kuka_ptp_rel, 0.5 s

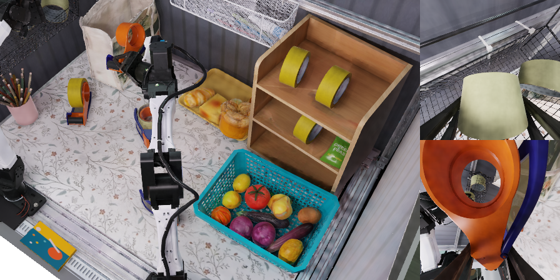R joints 37 124 121 -19 -46 53, 404 151 309, 9 97 -24, 34 -26 -90, 46. L joints 16 95 113 -66 -33 -28, 360 503 352, 39 69 -61, 85 -52 -4, 86. Camera -249 -593 1248, 49 33 -81, 55 -83 -1

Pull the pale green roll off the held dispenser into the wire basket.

R: PTP_REL {A1 0.01, A2 0.04, A3 -0.13, A4 0.23, A5 0.19, A6 0.02}
R: GRIP(2.1)
L: PTP_REL {A1 0.10, A2 -0.12, A3 -1.65, A4 1.01, A5 0.20, A6 0.02}
L: GRIP(81.8)
